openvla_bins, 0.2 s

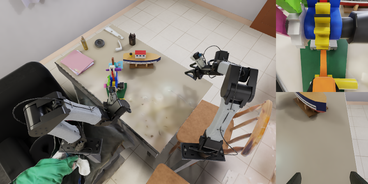R 315 -139 991, -69 -13 72, 58 -69 44, 70. L -132 38 916, -5 -48 88, 100 -4 3, 18. Camera 857, -1 -53 -85

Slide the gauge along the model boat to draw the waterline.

128 128 128 128 128 128 194 130 132 126 129 127 129 0
